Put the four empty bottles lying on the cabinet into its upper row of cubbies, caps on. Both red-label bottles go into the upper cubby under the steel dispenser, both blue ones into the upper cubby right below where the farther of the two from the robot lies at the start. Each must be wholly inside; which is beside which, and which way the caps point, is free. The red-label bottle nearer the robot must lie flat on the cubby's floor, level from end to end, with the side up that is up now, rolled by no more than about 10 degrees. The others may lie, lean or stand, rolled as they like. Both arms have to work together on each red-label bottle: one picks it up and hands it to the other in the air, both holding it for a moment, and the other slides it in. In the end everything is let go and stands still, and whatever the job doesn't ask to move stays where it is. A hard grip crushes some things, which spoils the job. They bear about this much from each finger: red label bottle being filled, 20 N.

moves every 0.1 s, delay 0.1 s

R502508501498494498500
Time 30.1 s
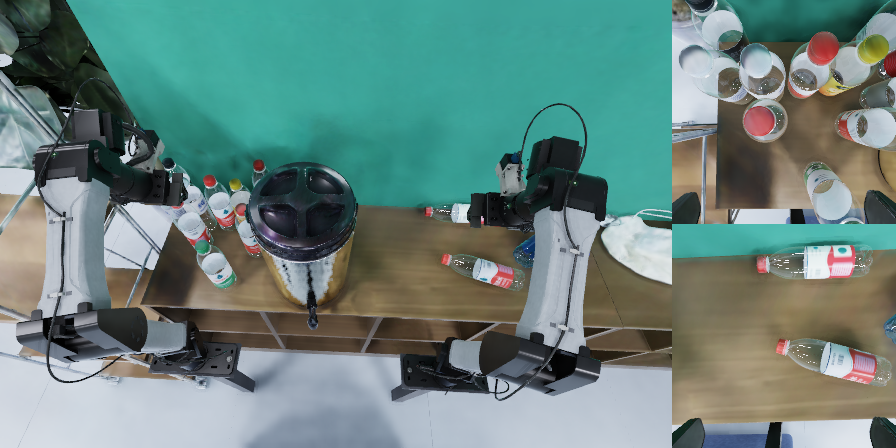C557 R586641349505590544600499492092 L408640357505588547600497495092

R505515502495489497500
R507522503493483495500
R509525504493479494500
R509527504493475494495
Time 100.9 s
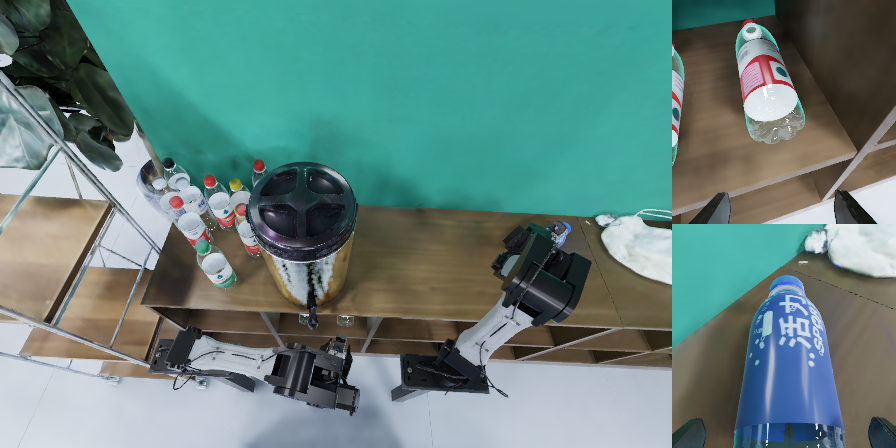C557 R652700364576544548553501415091 L508768307531543585594501465059

R497531497497500502491
R495522494496500503491
R496510495498500501495
R496507496
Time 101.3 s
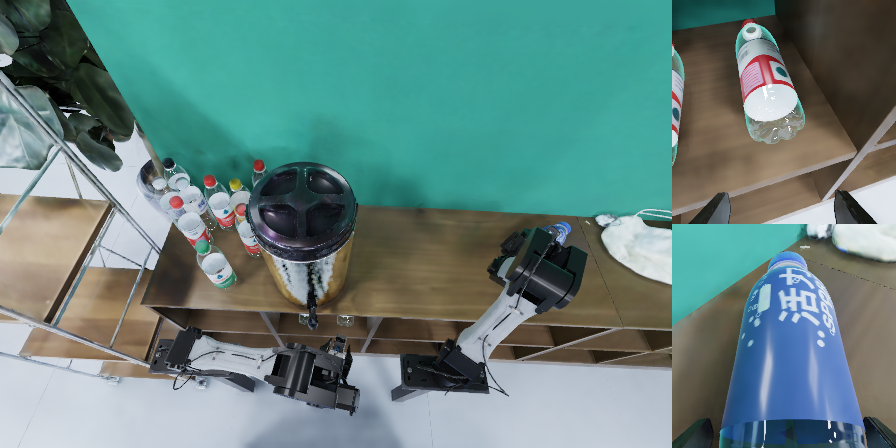C557 R653706365576544548553500415083 L508768307531543585594501465059

R495508495
R495509495497500502500
R495509495497500502491
R495508495498500502491
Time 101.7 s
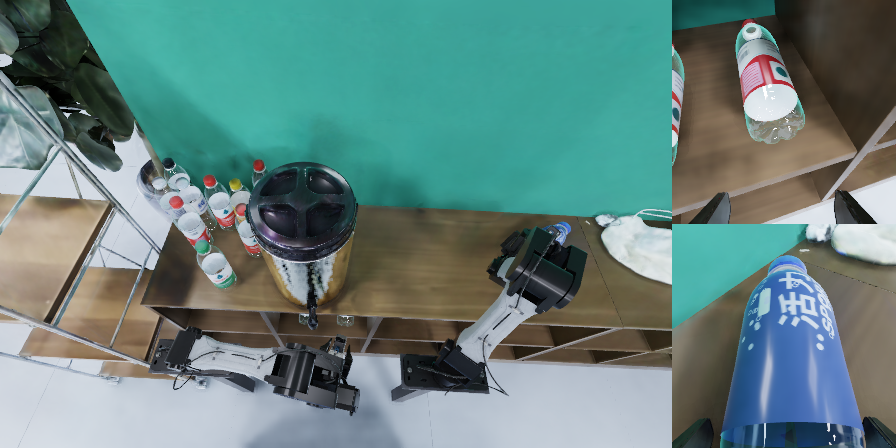C557 R652706365576544548553500415078 L508768307531543585594501465059

R496507496498500502495
R498504498
hold
hold
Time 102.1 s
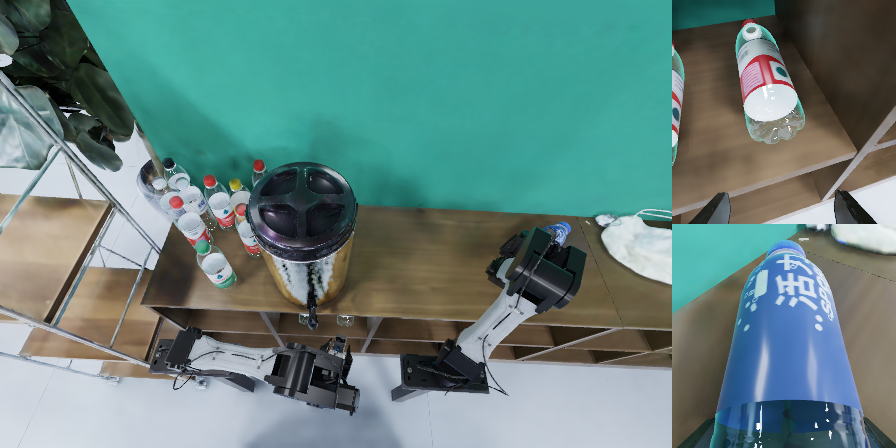C557 R652708364575546547553499415074 L508768307531543585594501465059

R500500500500500500491
R500500500500500500491
R500500500500500500495
hold
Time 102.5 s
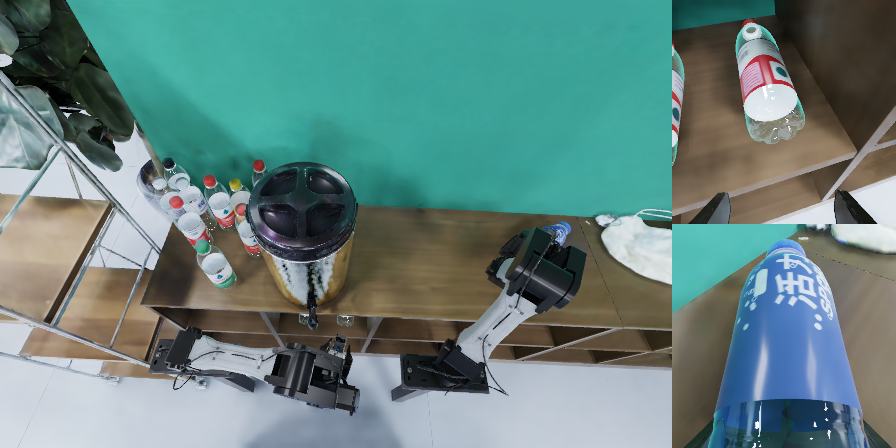C557 R652708364575546547553500415068 L508768307531543585594501465059

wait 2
R500500500500500500507
hold
R500488500
R500477500
R501458501
R503440504503500497500
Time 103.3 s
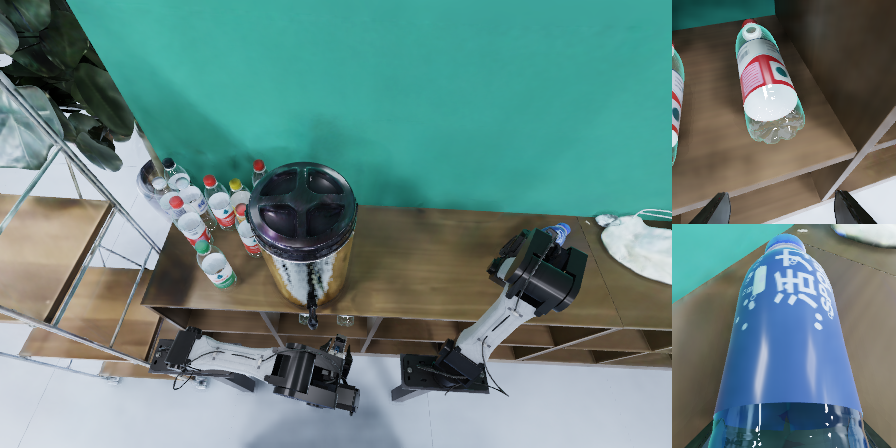C557 R650707362574551545553498415068 L508768307531543585594501465059

R507442508506500495500
R510449513509500493500
R509466511508500494500
R506476508506500495500
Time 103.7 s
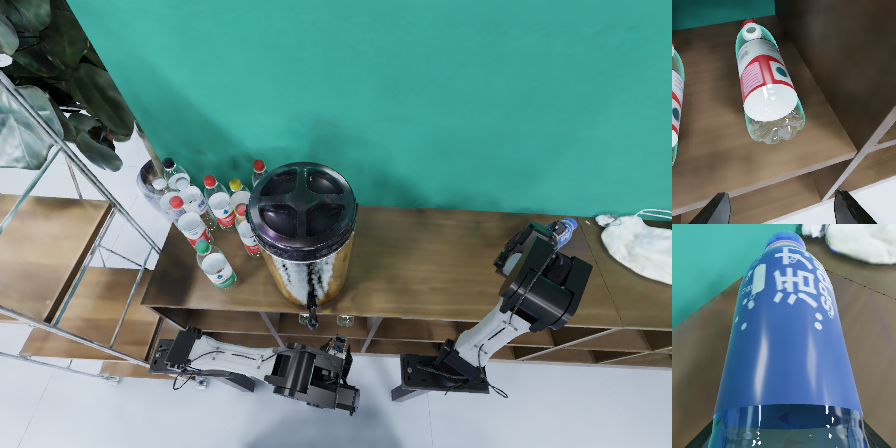C557 R650699362573552544553497415068 L508768307531543585594501465059

R506476508505500496500
R506476507505500496500
R506476507505500496500
R505481505504500496500
R503490503502500498500
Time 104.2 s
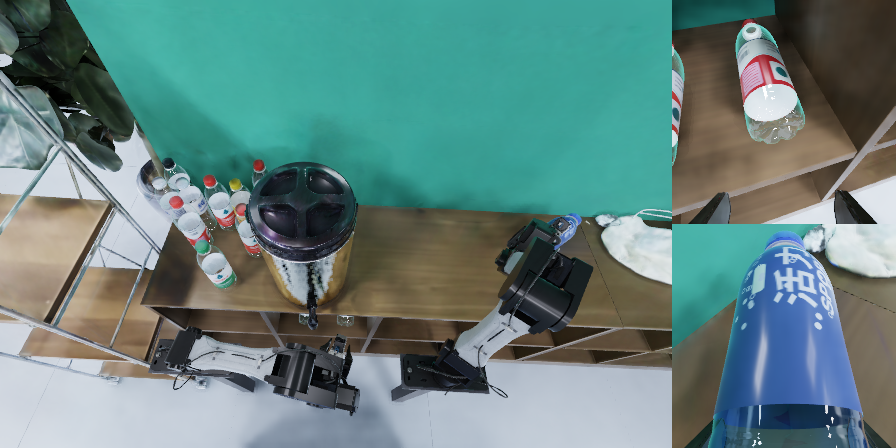C557 R651695363575548546553499415068 L508768307531543585594501465059

R501497501
hold
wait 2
R504501486
R508502472499502499500
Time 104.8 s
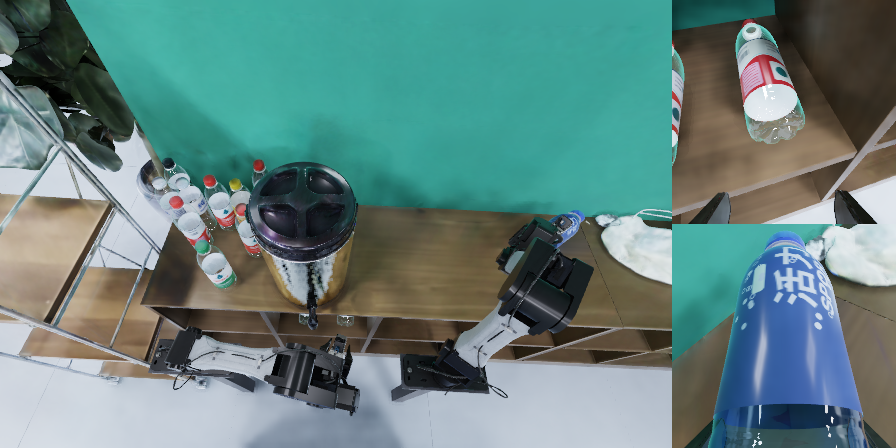C557 R652693364575546547553500415068 L508768307531543585594501465059

R509506461497502500500
R507515453494502502500
R503519454493501502500
R502519455494500502500
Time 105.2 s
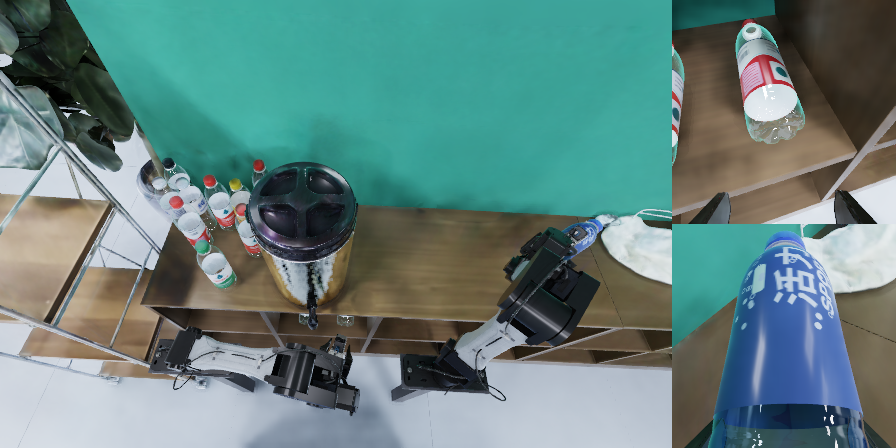C557 R657690353579544542548499412068 L508768307531543585594501465059

R501518456494499502500
R500519456494499502500
R498518458494499502500
R497519458494499503500
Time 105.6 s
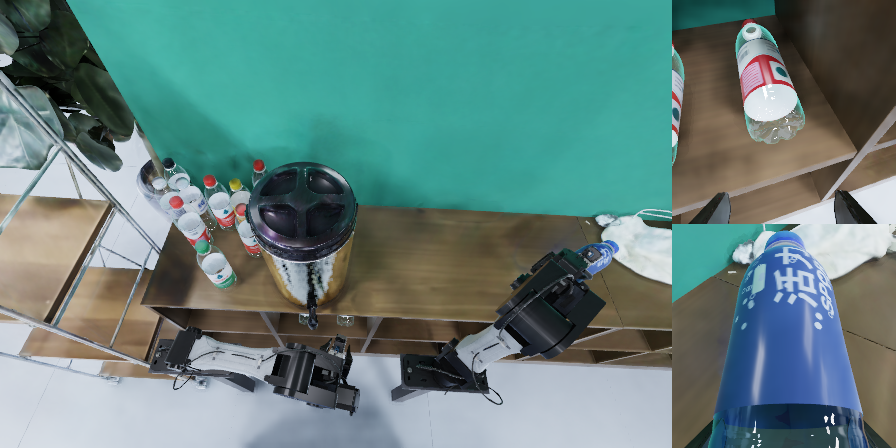C557 R660692338582545537543496410068 L508768307531543585594501465059

R497518458495499503500
R498517458495499502500
R497518460496499502500
R495519460496498502500
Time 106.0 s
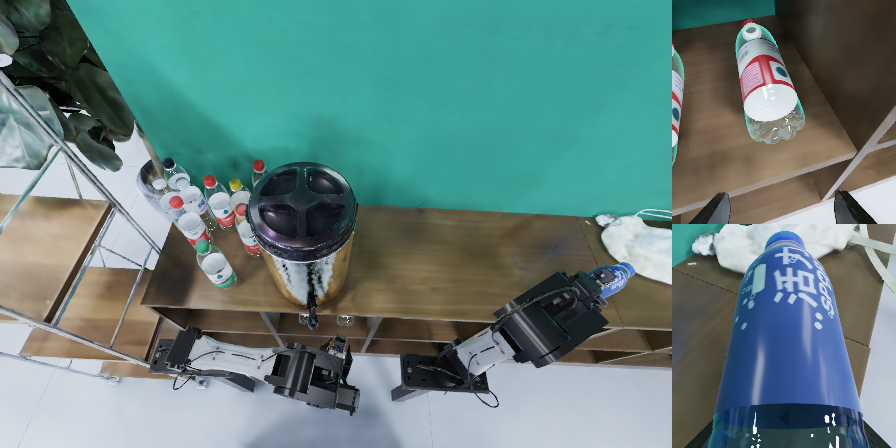C557 R664693321584545530537493408068 L508768307531543585594501465059

R494520461496498503500
R493520461496498503500
R492520463496498503500
R491521463496498503500
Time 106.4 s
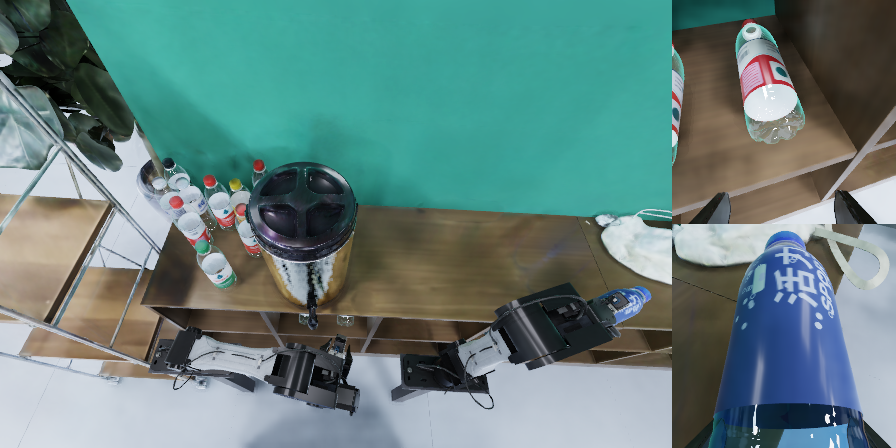C557 R666695307586544525533490406068 L508768307531543585594501465059

R489524464496497504500
R488527465496496505500
R485534468496495507500
R483541471496493509500
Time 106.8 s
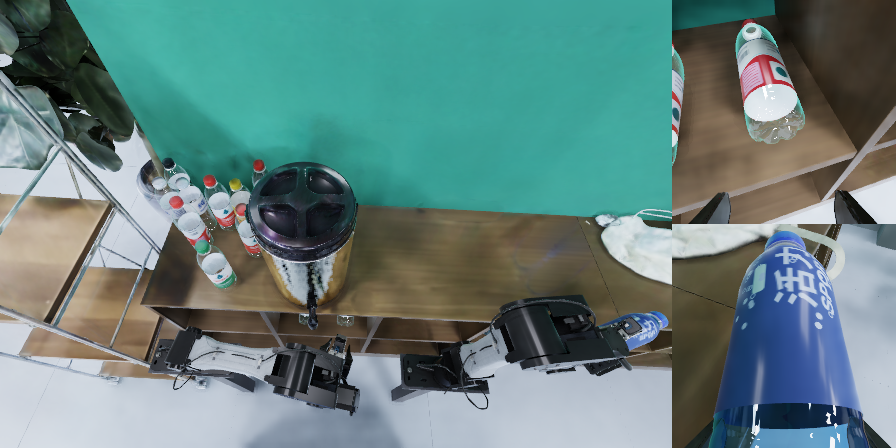C557 R667696294588543521529487405068 L508768307531543585594501465059

R479549476496491512500
R478551480497490512500
R477553487498487512500
R476555492499485512500
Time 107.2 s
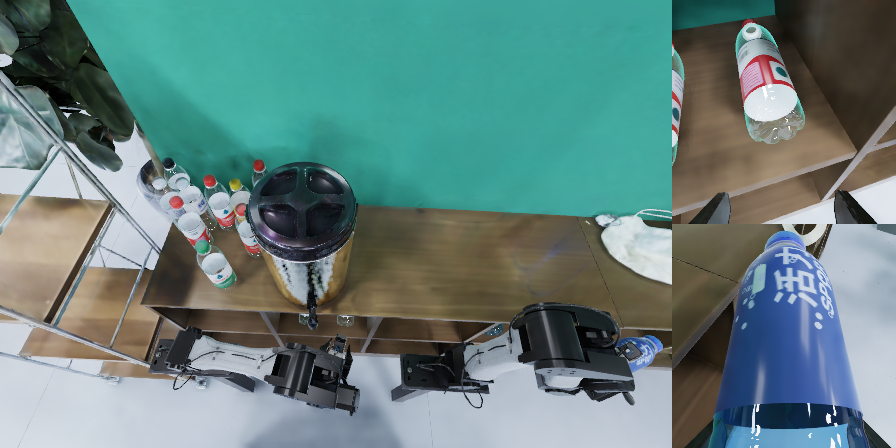C557 R665707281584551520532485406068 L508768307531543585594501465059

R478556500501482511500
R482552506502479509500
R487549513504477507500
R489547518505476505500
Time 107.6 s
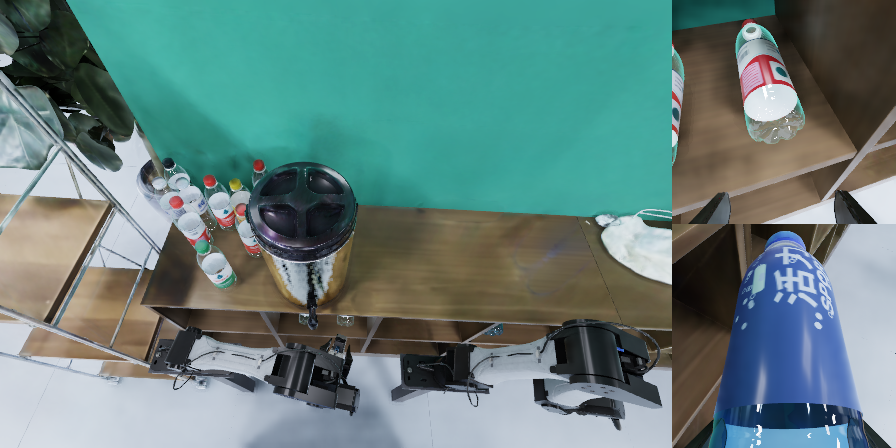C557 R662723278574560530546488412068 L508768307531543585594501465059

R488547525506475505500
R488546528507475504500
R490544531508475503500
R490543533509476503500
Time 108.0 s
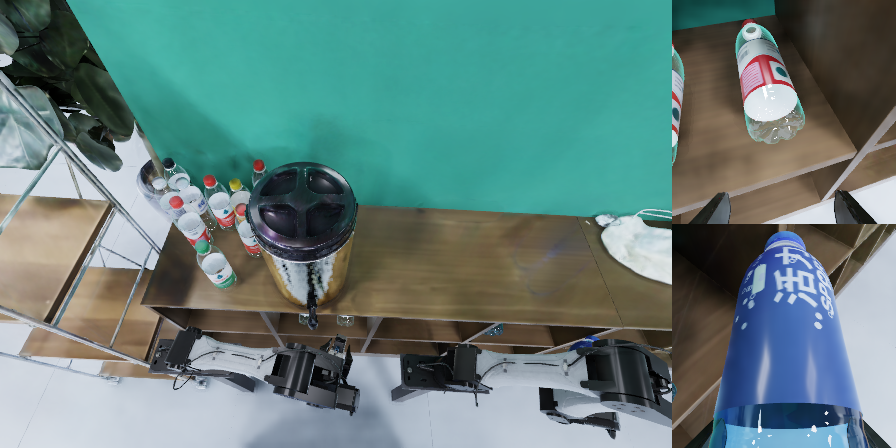C557 R664736283564561547563493423068 L508768307531543585594501465059

R490541535509476502500
R490540538509477502500
R491539539509477502500
R491538540510478502500
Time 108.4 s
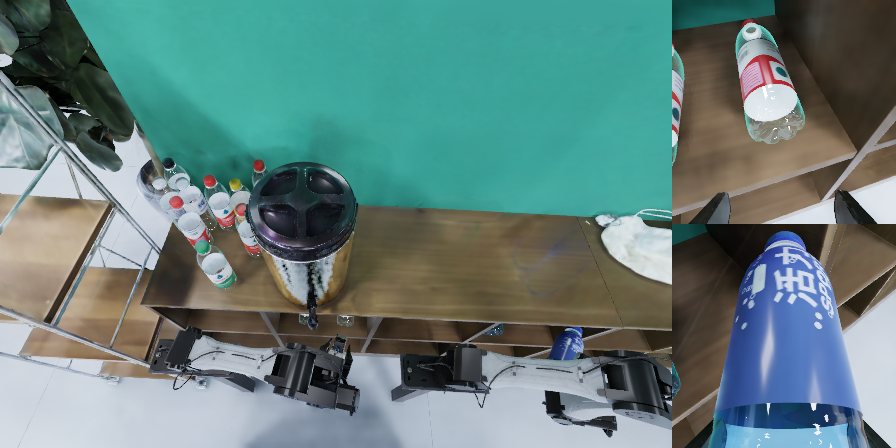C557 R666747289554560559576496435068 L508768307531543585594501465059

R492536539509479501500
R491535540509479502500
R491534540509480502500
R491533540509481502500
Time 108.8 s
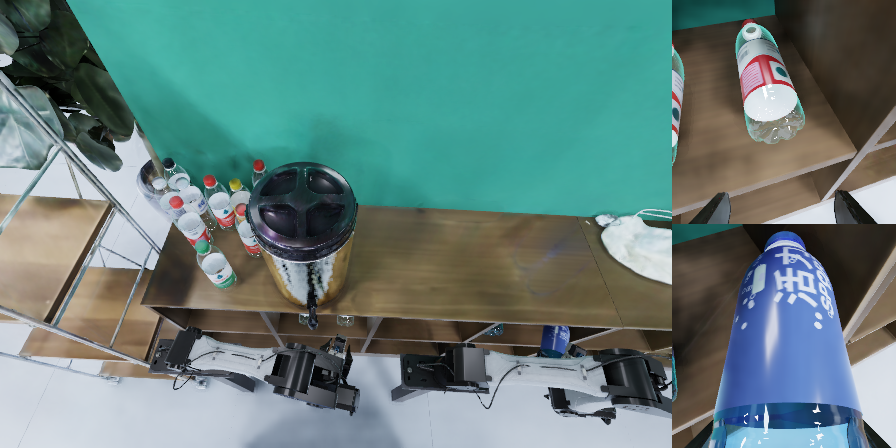C557 R671757299542557571587498450068 L508768307531543585594501465059

R490532541508482502500
R488532541508482503500
R487531542508483503500
R487531541508483503500
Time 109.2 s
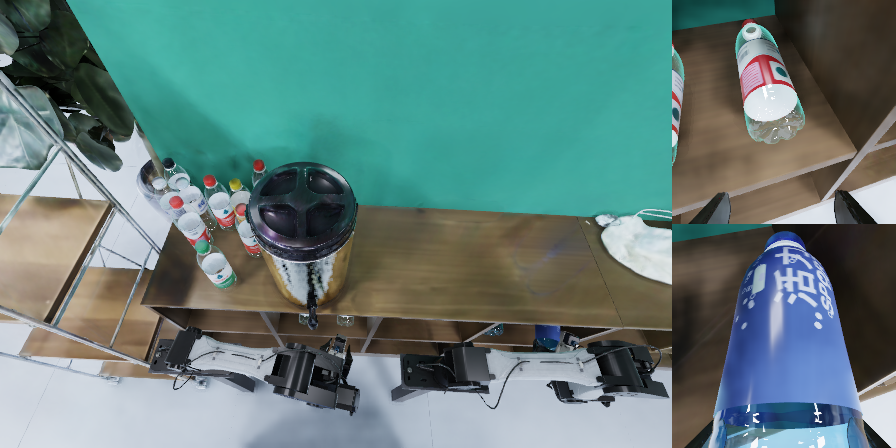C557 R676765311530555578594498465068 L508768307531543585594501465059

R482524529507488504500
R480522526506490504500
R479522525506491505500
R480524524506491506500
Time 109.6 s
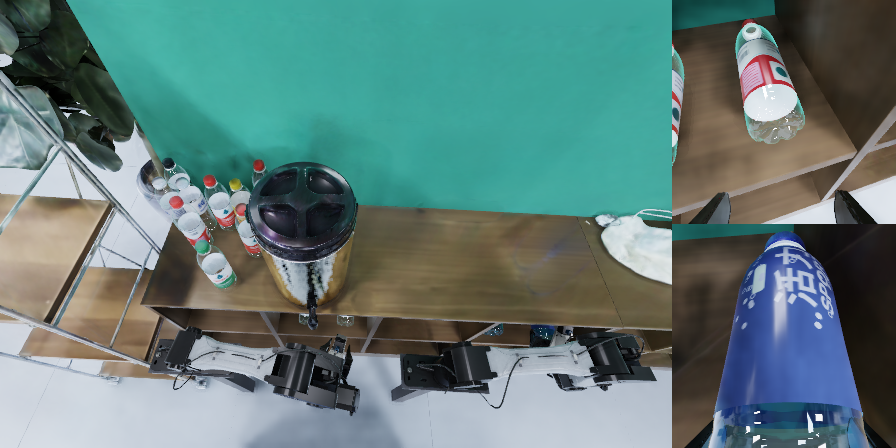C557 R678769320523553582597496476068 L508768307531543585594501465059

R475522520506492507500
R474520517506494507500
R475519514505495507500
R476519514505495507500
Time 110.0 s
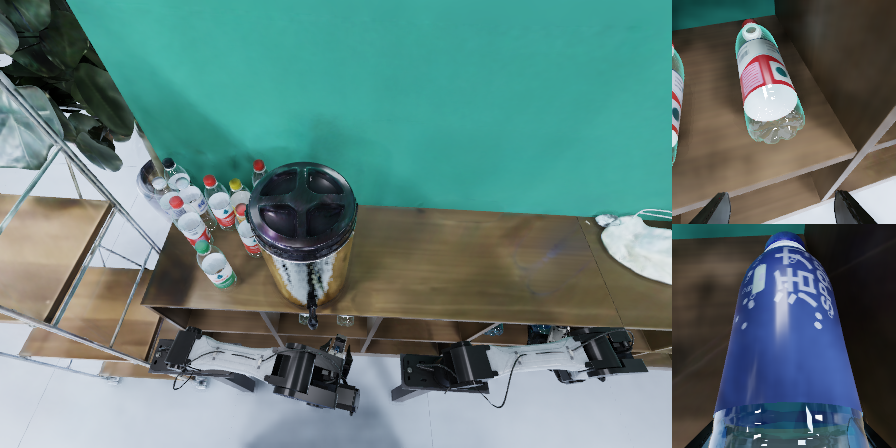C557 R679772325518552583598496481068 L508768307531543585594501465059

R476519514505496507500
R475519512505496508500
R474520511505497508500
R475519510505497508500
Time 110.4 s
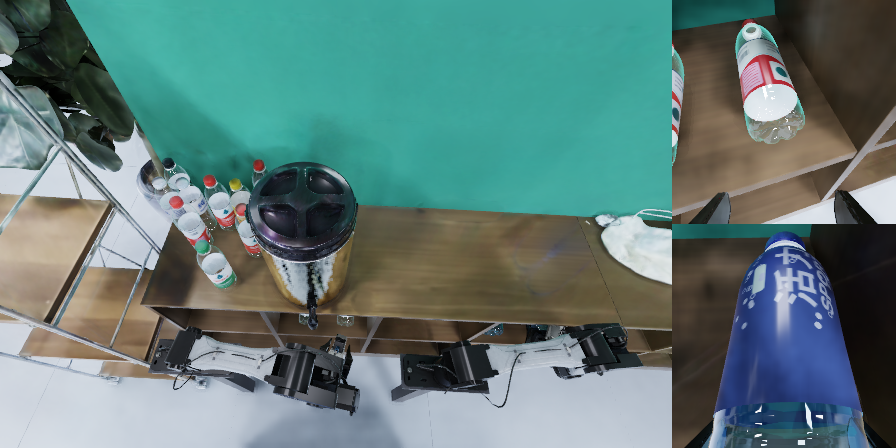C557 R679773329517552584599494484068 L508768307531543585594501465059

R475519509505497509500
R476517507505497509500
R475516504504498508500
R474516503504498509500
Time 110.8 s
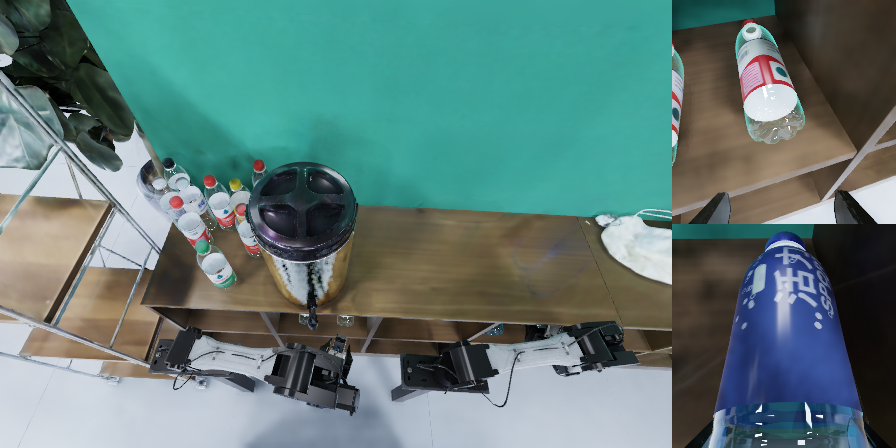C557 R680774331516551584599494485068 L508768307531543585594501465059

R473516503504498509500
R473516503504498509500
R473516503504498509500
R476514502504498508500
R482509501503498506500
